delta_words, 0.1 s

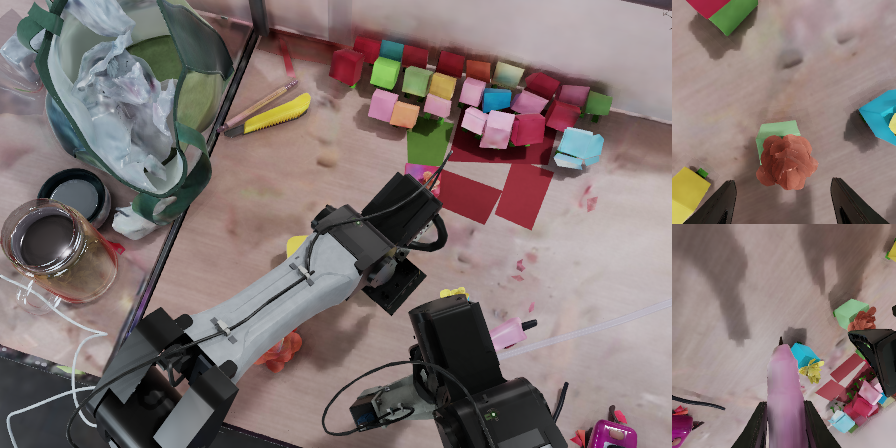R 125 797 124, 0 94 35, -38 -33 87, 26. L 61 868 265, 17 97 19, 73 1 -68, 69. Camera 953, 0 93 36, 100 0 0

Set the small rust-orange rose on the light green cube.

R right 0 tipaway 0 close 26 L left 16 up 60 near 9 tipaway 4 tipright 4 open 6
